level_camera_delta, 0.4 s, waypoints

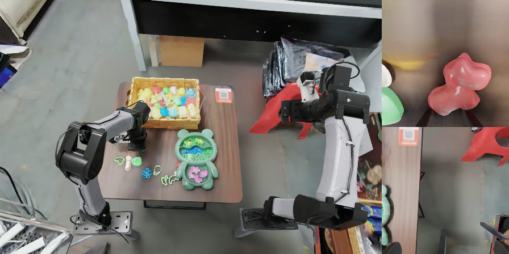R 353 619 410, -1 88 48, 100 1 1, 92. L -199 919 419, 1 100 -2, 1 2 100, 30. Camera 933, 2 87 50, 100 -2 0

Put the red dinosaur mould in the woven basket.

R500500500500500500501 L446499507502492500499
